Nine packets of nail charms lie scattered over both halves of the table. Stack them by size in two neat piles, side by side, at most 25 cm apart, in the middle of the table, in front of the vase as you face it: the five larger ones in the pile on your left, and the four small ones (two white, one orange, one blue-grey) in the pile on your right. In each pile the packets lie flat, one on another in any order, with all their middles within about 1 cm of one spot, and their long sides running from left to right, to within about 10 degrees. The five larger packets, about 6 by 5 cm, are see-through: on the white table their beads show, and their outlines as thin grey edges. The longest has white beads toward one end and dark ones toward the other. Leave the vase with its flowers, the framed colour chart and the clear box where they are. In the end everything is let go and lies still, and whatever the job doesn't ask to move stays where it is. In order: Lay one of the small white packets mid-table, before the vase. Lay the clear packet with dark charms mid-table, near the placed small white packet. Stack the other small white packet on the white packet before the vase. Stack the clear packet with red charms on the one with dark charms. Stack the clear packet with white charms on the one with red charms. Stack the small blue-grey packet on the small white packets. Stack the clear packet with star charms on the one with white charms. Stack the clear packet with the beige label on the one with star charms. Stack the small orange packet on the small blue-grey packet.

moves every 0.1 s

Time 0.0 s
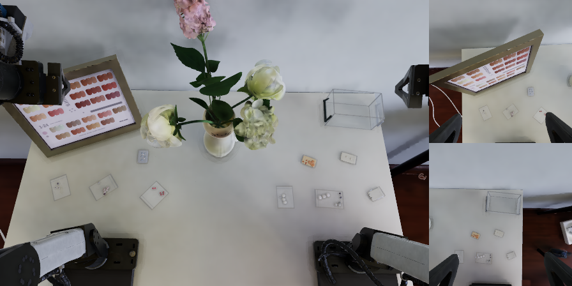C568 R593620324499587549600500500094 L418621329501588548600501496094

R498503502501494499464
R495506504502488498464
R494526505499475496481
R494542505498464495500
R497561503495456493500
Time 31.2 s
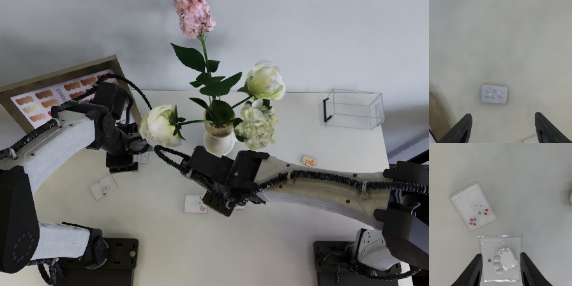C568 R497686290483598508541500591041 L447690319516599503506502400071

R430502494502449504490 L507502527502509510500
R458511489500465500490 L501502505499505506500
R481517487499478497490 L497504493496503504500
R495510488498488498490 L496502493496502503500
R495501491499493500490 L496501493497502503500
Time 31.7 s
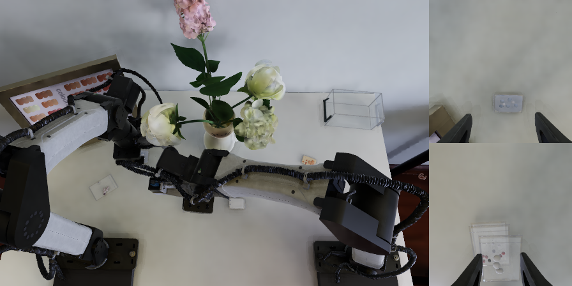C568 R485692290483599502508499600041 L449692322512599502501502400071

R496497492499495501490 L496501493497502503500
R496496492498497501490 L496500494497502503500
R496496492498497501490 L496500493497502503500
R496496492498497501490 L496500493497502503500
R496497493 L497500494497502503500
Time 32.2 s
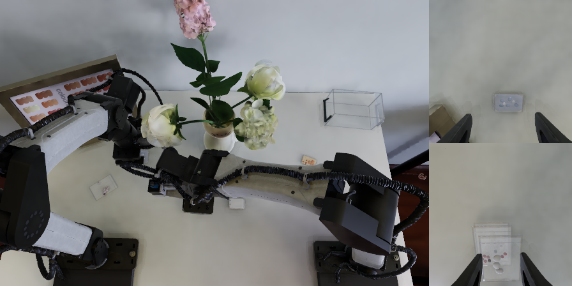C568 R485692289483599501506500600041 L449692322511599502500502400071

R496497495 L497500493497501502500
R497497498500500500504 L498500494497501501500
R497496500500500500490 L499500496
R497497501500501500493 L499500498
R498498501500501500493
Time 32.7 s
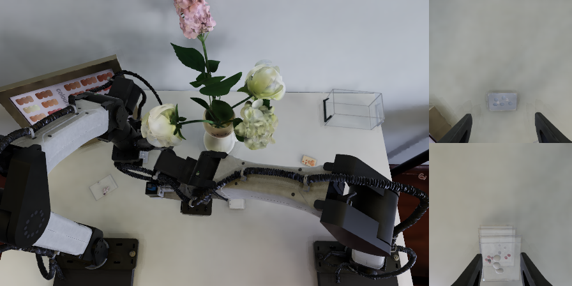C568 R484691288482598501504500600041 L448692320509600499499499400071

R500500501500501500493
R502501500 L500499502
R502502500 L500499502
R502502500 L501499502
R502501500 L501499502
R502502500 L501499502
R502502500 L501499502
R502501500 L501499502
R502501500 L501499502
R502501500 L501499501
R502501500
R502501500
R502501500
R502507500 L501506505502499500500
R502513500 L502512509504499499500
R501515500 L502516508503499499500
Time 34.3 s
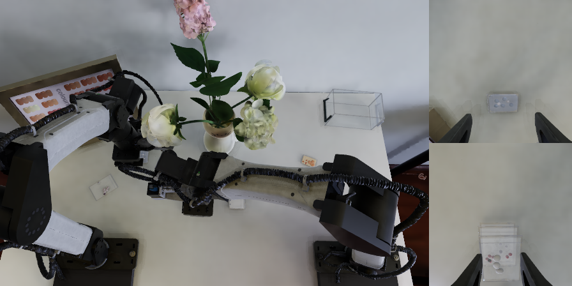C568 R485693287484599500505501600041 L448693321509600499499499400071

R498515501 L501517505
R494510503 L500517499501500500500
R493506503 L499516494499500500500
R492503503501500503490 L499512495
R493502503 L499509497
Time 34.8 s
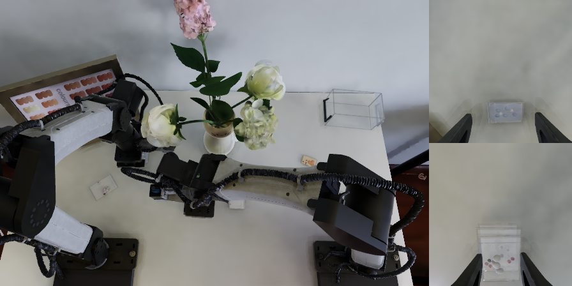C568 R486695287485599499505501600041 L448696321509600499499499400071

R494502503 L500507498
R494502503 L500507498
R495502502 L500507498
R497502502 L500507498
R498501501 L500506498
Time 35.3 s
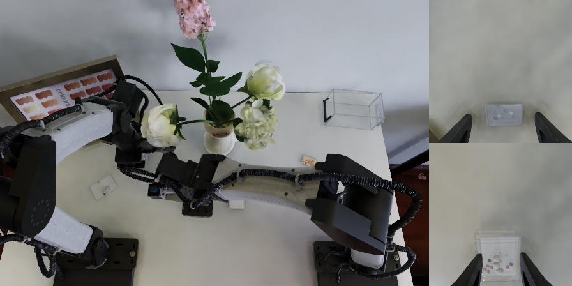C568 R484696287483598500505501600041 L448697321509600499499499400071

L500504499
L500503499
L500503499
L500503499
R499488500500500499537 L500503499500500500460
R498476501500500500537 L500503498500500500460
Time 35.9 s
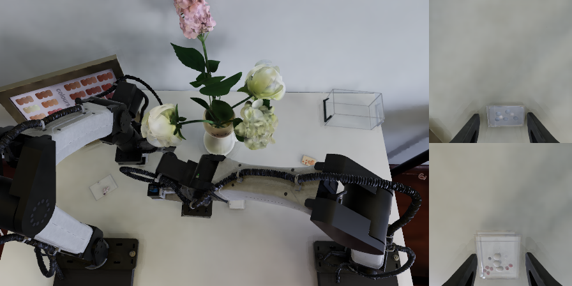C568 R484696288482598500505501600064 L448698321510600500499500400046

R502473500500500499524 L500502497499500500478
R506472499 L499503496499499501492
R519474496501502500500 L500490497498499500492
R529473494502504502500 L500478498498499500492
R544474491502505502500 L501474489496497497490
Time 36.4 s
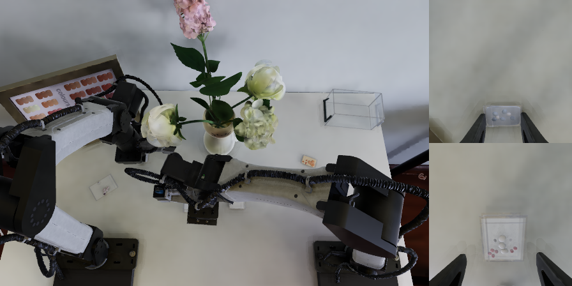C568 R491693285486599499506502600077 L448697321509600498499499400039

R550476491502505503500 L501472481496495494490
R552480494502504502500 L501469465497485488490
R552483498503504502500 L499469451498476483490
R553484501503503502500 L499473439498465482490
R555486500503502502500 L504477438499458483490
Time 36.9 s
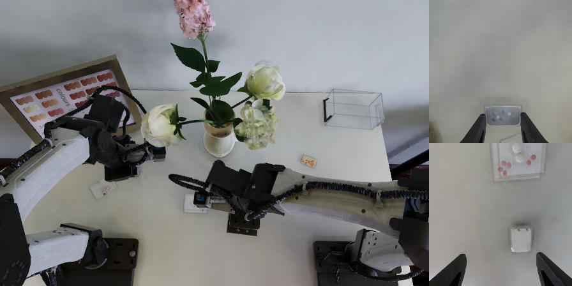C568 R514691280489599498511503599077 L447688307522597505521500402039

R557487501502500501500 L516481451502455487490
R558489501502498500500 L524483463504454490490
R559491502501495499500 L533485477504458492490
R563493500500493497500 L532488488504458494490
R564493500499492495500 L539485497503457493490
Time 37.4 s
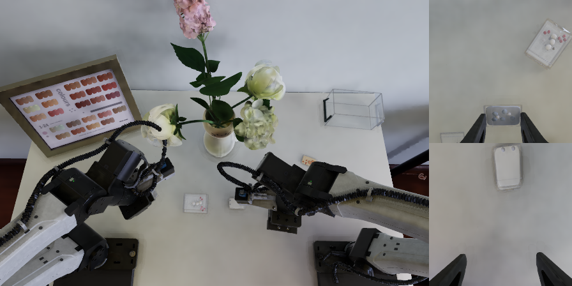C568 R536689282488599501514501599077 L459684291528594519555500417039

R563494500498491494500 L550478505505457491490
R560494502499490494500 L560480506503456492490
R559496503499489494500 L569480507501456494490
R556498507500489493500 L572485506498455497490
R554500512502489492500 L571489504495455499490
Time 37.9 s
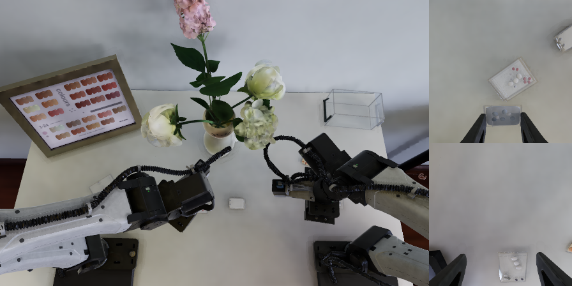C568 R558689287493600500513501599077 L482684285513597520582501443039

R550505513503490492500 L571492506493455500490
R547509514503492491500 L568497504491455502490
R534511507502493492500 L561503505490459502490
R522511505501495494500 L557508504489464500490
R513507499500496496500 L532512501492475502490
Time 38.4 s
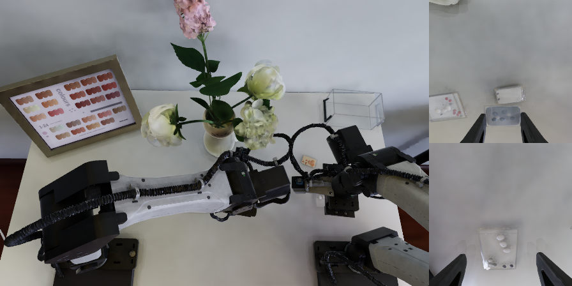C568 R570694290498600499511501599077 L511688288504599512599498486039

R510502497499498496500 L511515500495484504490
R508499498500498497500 L496508498498491504490
R507498498500498497500 L496501500499495503490
R507498499500498497500 L497497500500497502490
R507498498500499497500 L497496500500497502490
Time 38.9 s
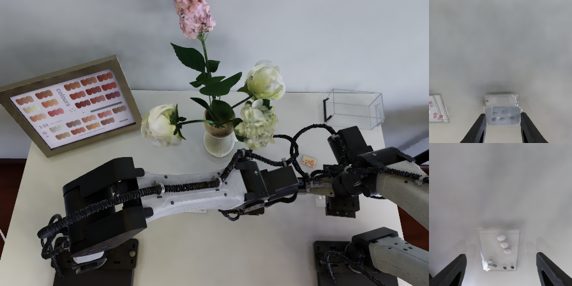C568 R571695290498600498510502600077 L513692287501600509600499494039

R507498499500499497500 L497496500
R507498499501499497500 L497496501
R506498499501499497500 L498496501
R505498498 L500496501
R503498498 L501497501
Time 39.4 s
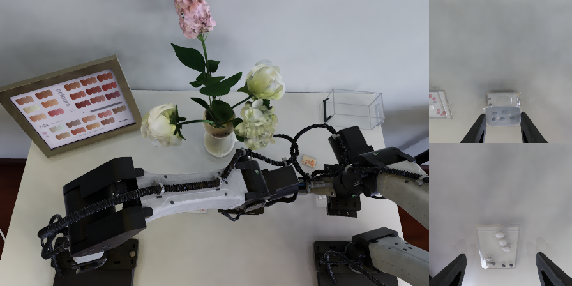C568 R572695290500600499509501600077 L512691287500600509600501497039

R502498497
R501499496
R501499496
R501500496
R500500498
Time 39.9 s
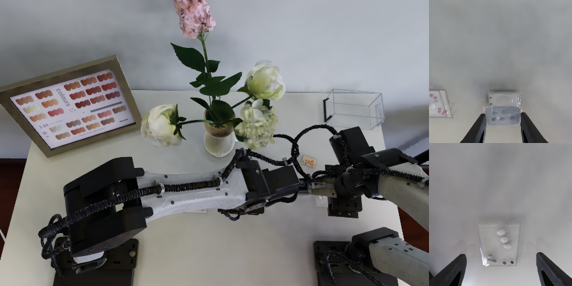C568 R572694289501600499509500600077 L512691287499600509600501497039

hold
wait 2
R500506500 L500506501
R500512501 L500511501
R500514502 L500514501
R499514506 L501515501
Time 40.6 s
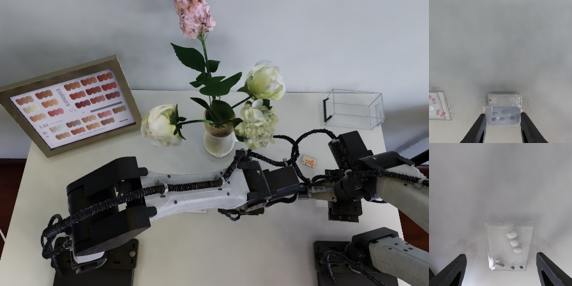C568 R573697287502600496509504600077 L512692287498600508600502497039

R498509510 L501512501
R497506511503500501500 L500510501
R497504511503500501500 L499508501
R498503510 L499507501
R498503509 L499505501
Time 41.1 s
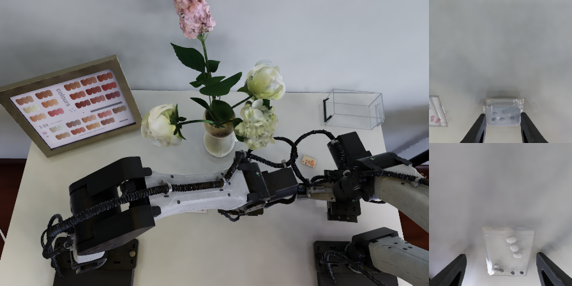C568 R573698287502600496509503600077 L512694287499600509600502497039

R498503509 L501502501
R498503509
R498503509
R498503509
R498503509
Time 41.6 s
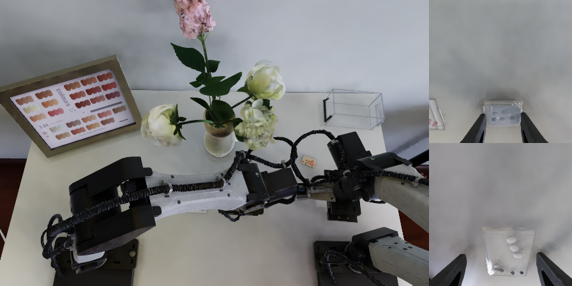C568 R573698287502600496509503600077 L512695287500600509600501497039

R498503509503500501461 L500488501500501500538
R498503509503500501461 L502475501500501500538
R498503509502500500479 L497472501502505500525
R498503508502500500492 L492469501503509500500
R499486503499501500492 L478468500507519498500
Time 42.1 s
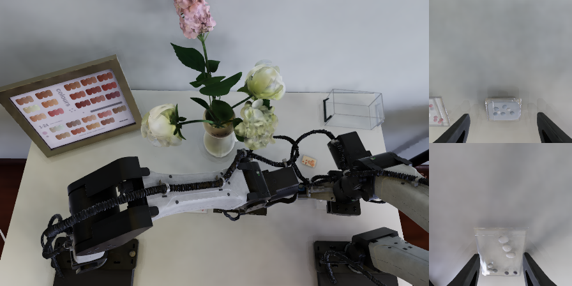C568 R573698287502600497509503600047 L512692288499599511600502493075

R500469499497501500492 L466465499510527496500
R494460501499504501490 L449468497511533496500
R488456503502506502490 L446471497511536494500
R469464496504508505490 L440477497509536495500
R451472490503509507490 L437481496506536496500
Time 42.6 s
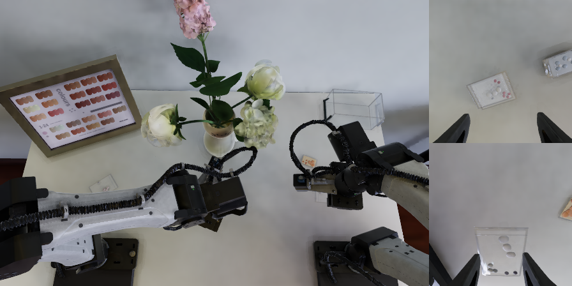C568 R568687289500600501510499599046 L486685284505598518590503457075

R433479484502508508490 L435486499504534496500
R422481484502509509490 L435490498501533496500
R414483484500508508490 L440493497498532496500
R410486487499508506490 L443496495496531496500
R409488492499508503490 L451498496496529497500
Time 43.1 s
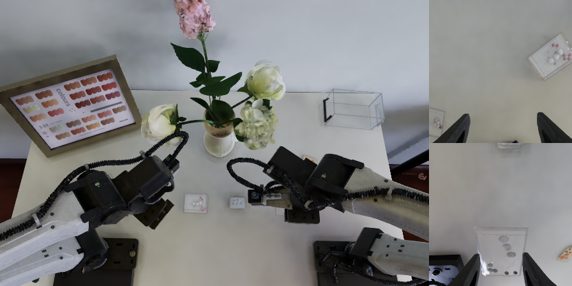C568 R540684282500600501505499600046 L459683288514597520576502435075

R408489496499506502490 L457499497497528497500
R411491500499505501490 L463498503499527498500
R414492503499503500490 L465497510501526499500
R416496506500502500490 L461498521503524502500
R419499507499501499490 L456500529503524505500
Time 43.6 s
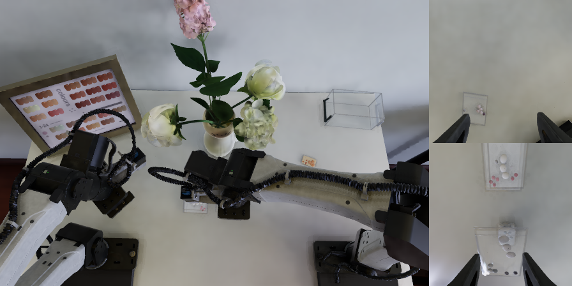C568 R504683285500600501505499600046 L437685294511598516567504426075

R427505508499501500490 L455508531501521507500
R434510508499500501490 L456512535501518507500
R462516502499500498490 L473514524501513503500
R483520495498500496490 L486514510499508500500
R497514491498501495490 L497506506501506498500
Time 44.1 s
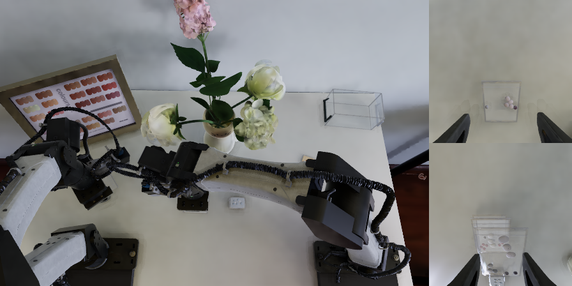C568 R486689290500600501504499600046 L424693298506600503559499419075

R498507491498501497490 L501501504502503498500
R497503492 L502498504503502498500
R497501492 L502497503503502498500
R497501492 L503497503503502498500
R497501492 L503497503503501498500
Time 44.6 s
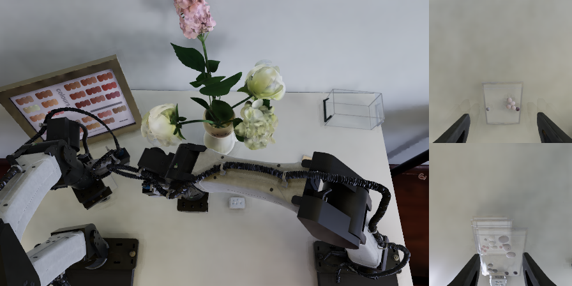C568 R486690289501600500504500600046 L423694298506600503557499418075

R497501494 L502497503503501498500
R497500496 L502497503502500498500
R498499499 L503497502502500498500
R499498500 L503498502
L503498502
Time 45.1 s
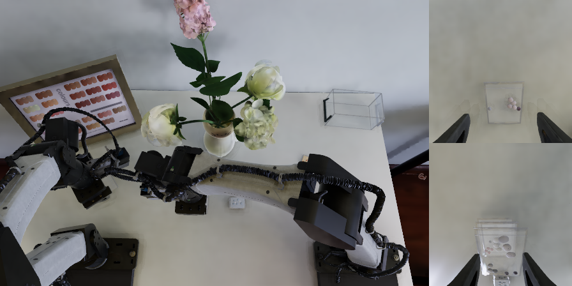C568 R485691288502600500505500600046 L424694299507600504557500418075

L502499501
hold
hold
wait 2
R499506500 L500506500
R499512500 L500512501
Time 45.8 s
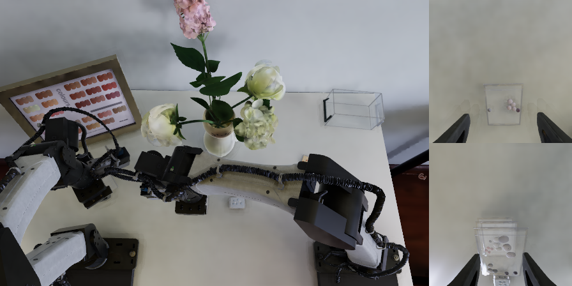C568 R485691288503600500505500600046 L424694299508600505556500417075

R499515499 L500515501
R499517500 L500516500
R499514500 L500511500
R500512499 L500507501
R501511499 L500505500
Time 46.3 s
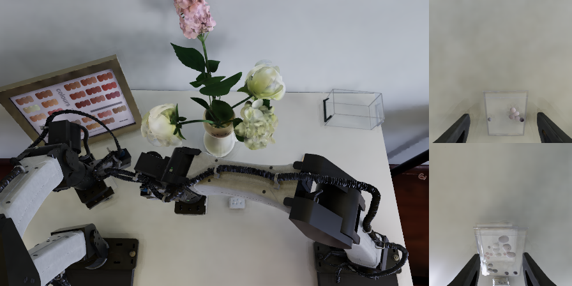C568 R485692288502600500505500600046 L424697300508600506556501417075

R502511499 L500505498
R502510499 L500505497
R502510499 L500505497
R501508499 L500504497
R499505500 L500502499
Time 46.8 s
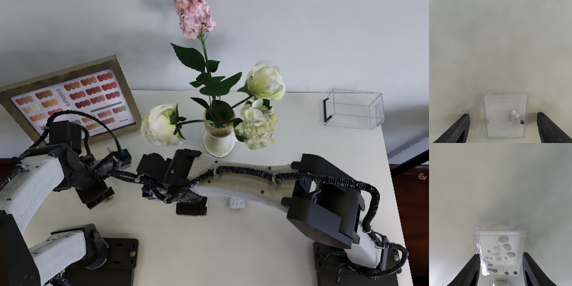C568 R485695288503600500505500600046 L424698300508600505556500417075

R499502500
hold
hold
hold
R501499500
R501498499
R501498500
R500498500
R500498500
R500498500
R500498500
R500498500
R500498500
R500498500
hold
hold
R500498500
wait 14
R499485500500500500522 L500501499500500500461
R498471501500500500522 L500501499499500500461
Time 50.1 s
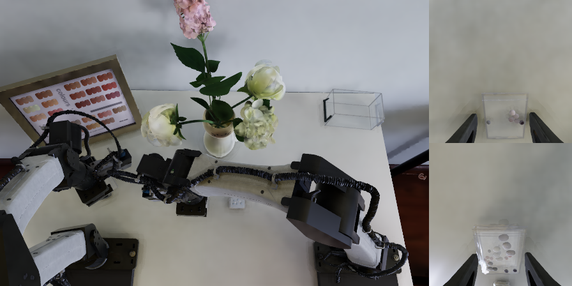C568 R485694288503600499505501600059 L424698300508600505556500417052

R498468501501502503516 L499501499499500500478
R500472500501504505500 L499501498499500500492
R512475498502510510500 L501484493496499500492
R518473498503515516500 L502467488493499499492
R534474497504519519500 L506456489494497499490
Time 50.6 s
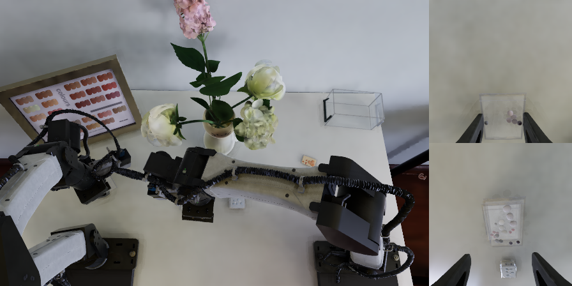C568 R492686285499600499512501599067 L424694299509600503557497418044

R537474500505522522500 L509450493498495499490
R548479504506523521500 L526462480499493497490
R554483507506523520500 L542474467497492495490
R561489509506519517500 L555479465500495493490
R564493511505516515500 L558483467502496492490
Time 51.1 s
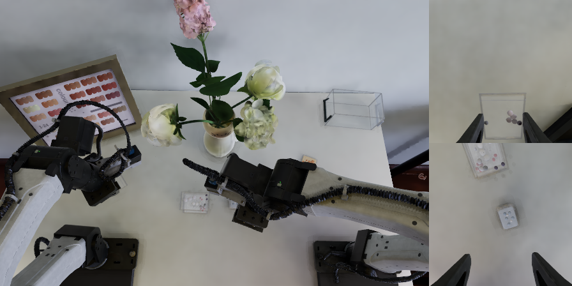C568 R519680282484599506536501593067 L437682295513599510555501417044

R563498519504510511500 L561481475504501491490
R562502525503505508500 L564477484507504490490
R556502539504499503500 L571479489507512490490
R554502547505493498500 L579478495508518491490
R552509555502489490500 L582486508508524496490
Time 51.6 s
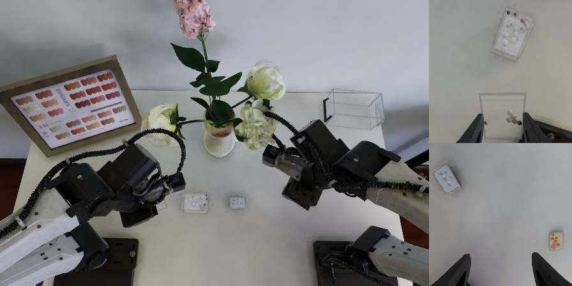C568 R546679296480597511550500586067 L464678284523597506530498405044

R551515560500486485500 L582497515507529501490
R541521562498486483500 L571508522506526505490
R537525562499486482500 L561513524507525507490
R526526538499489486500 L538514517506518506490
R519529518497493490500 L516517507503512506490
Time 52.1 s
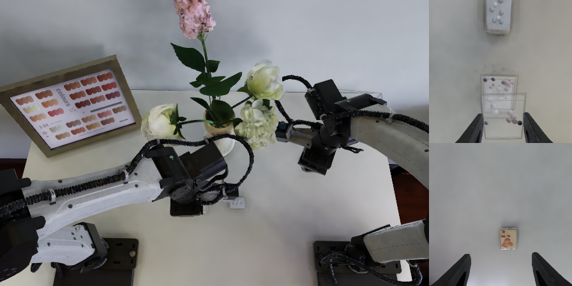C568 R560689314497600498542503591067 L485687287511599496501496400045

R512519506500496494500 L504509504503506504490
R509512506502497496500 L502502504504504502490
R508507507503498497500 L502498504504503501490
R508507506503499497500 L503497504504503500490
R508507506503500497500 L503497504504503500490
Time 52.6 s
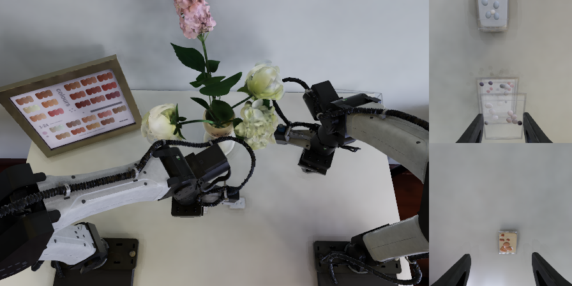C568 R560691314498600496539504592067 L485689286509600495498495400044

R507507505503500497500 L503497504504502500490
R507507503502500497500 L503497503504502500490
R505505501 L503497503503501500490
R503503500 L503497503
L503497503
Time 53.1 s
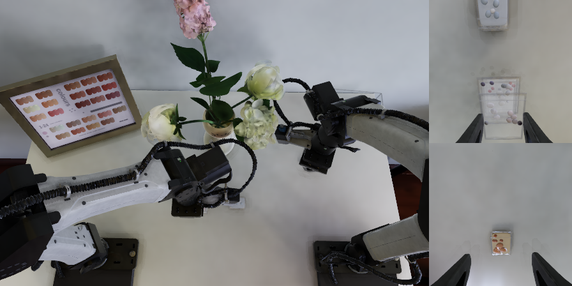C568 R562693315501600499539501592067 L485689287507600498497498400044

L503497502
L503497502
L502498501
L502498500
hold
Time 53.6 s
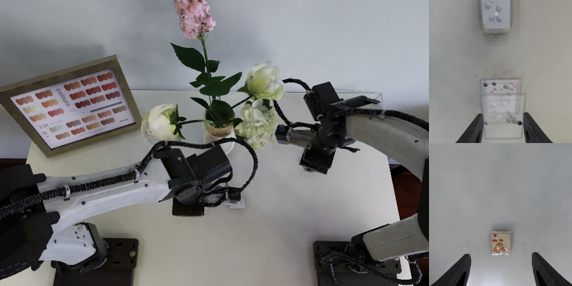C568 R562693315501600499539501592067 L485688287508600499497499400045

hold
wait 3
R500507500 L499506499
R500515500 L499511499
R500518501 L499514499
R499518502 L497517498
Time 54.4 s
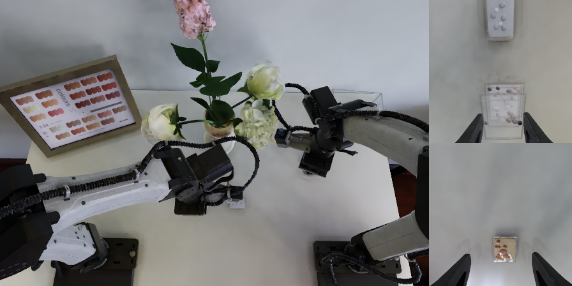C568 R563697314502600497539502592067 L487689288511599500496501400045

R498510505 L493517497498500503490
R498504506 L492515496498500503490
R498502505 L492512496498500503490
R499502505 L491511496498500503490
R499502505 L491511495498500503490
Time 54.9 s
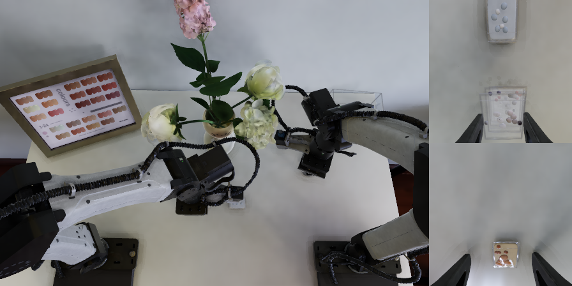C568 R563698314502600497539502592067 L488690289511599500496501400045

R499502505 L490511495498500503490
R499502505 L492509496498500503490
R499502505 L495505498
R499502505 L499502500
R499502504
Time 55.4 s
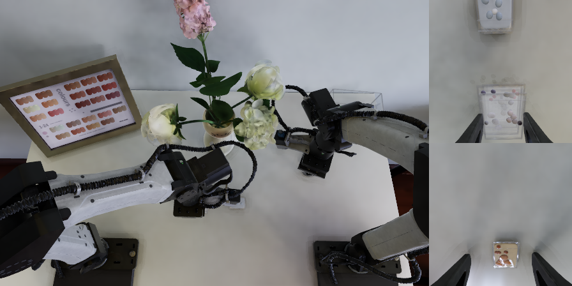C568 R563698314502600497539502592067 L486692287508600499496499400045

R499502505
R499502505501500501460 L500488500500500501536
R499502505501500501460 L500476500499499501536
R499502502500500501468 L501469499500498499524
R499501498499500500489 L500465498500496496500
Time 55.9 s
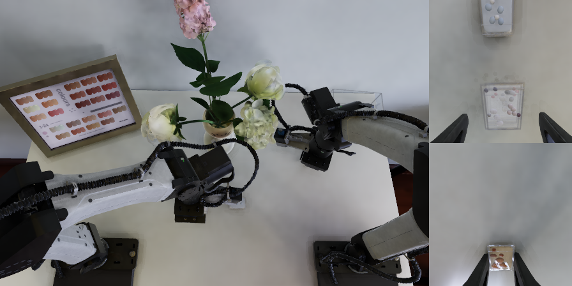C568 R563698316502600500540500592027 L486689288509600499496499400079

R499501498499500500492 L487468490499491493500
R499501498499500500492 L476471483498487490500
R499486497497500500492 L465476477496486488500
R499470496496500500490 L457481475494486488500
R494462495498502503490 L456483481495490486500
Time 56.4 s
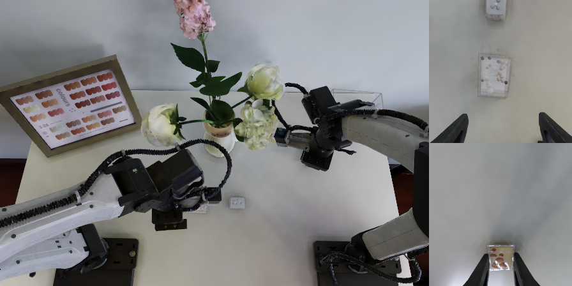C568 R563697315502600498540501592026 L476681283523597503508501400079

R489457495502503507490 L457484484495494485500
R481463476505507513490 L462487492497499485500
R472470460506510518490 L468491498498504486500
R465480441505510518490 L473495502499509488500
R459486435505510517490 L478497505501511489500
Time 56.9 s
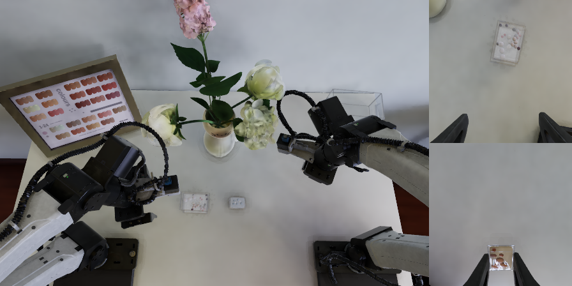C568 R557688303491599506544499590026 L460678287538592507517500402079

R452488442504506514490 L481495511504514489500
R448488449504504511490 L482492515506515489500
R437486461501495506490 L480494520506516490500
R430483470500489501490 L478494523506516491500
R429486488499484494490 L476494527506516490500
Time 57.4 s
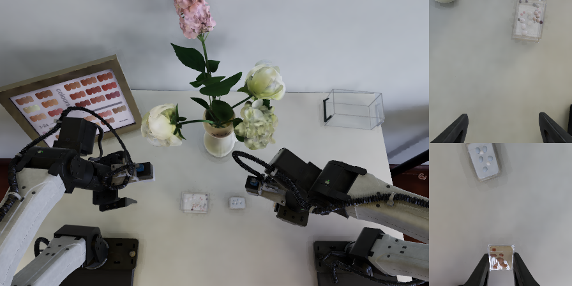C568 R535686283486599503529501596026 L448681297544590506511502401079

R429486501500480490490 L474494528507515489500
R438494511501480489490 L474495525505512489500
R449500513501480489490 L476496522503509489500
R473507508500486490490 L487496510500505490500
R491511501499491491490 L497498498497502491500
